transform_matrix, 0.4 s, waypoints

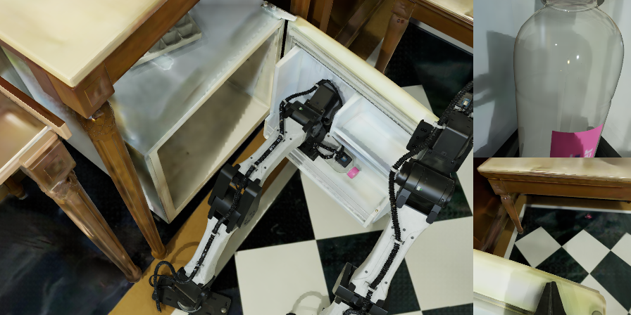R 407 -254 467, 84 -20 -50, -21 -98 2, 0. L 480 -37 149, 31 -32 -90, -81 41 -42, 62. Camera -199 -26 1325, 43 15 -89, 33 -94 0
right matrix: 0.496 -0.212 0.842 0.407 -0.086 -0.977 -0.196 -0.254 0.864 0.024 -0.503 0.467; gripper: 0.000
left matrix: -0.504 -0.808 0.307 0.480 -0.854 0.413 -0.316 -0.037 0.129 -0.421 -0.898 0.149; gripper: 0.062

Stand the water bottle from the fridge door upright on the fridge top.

right matrix: 0.565 -0.203 0.799 0.403 -0.101 -0.979 -0.177 -0.250 0.819 0.020 -0.574 0.438
left matrix: -0.501 -0.816 0.288 0.478 -0.856 0.419 -0.303 -0.036 0.127 -0.398 -0.909 0.140; gripper: 0.022
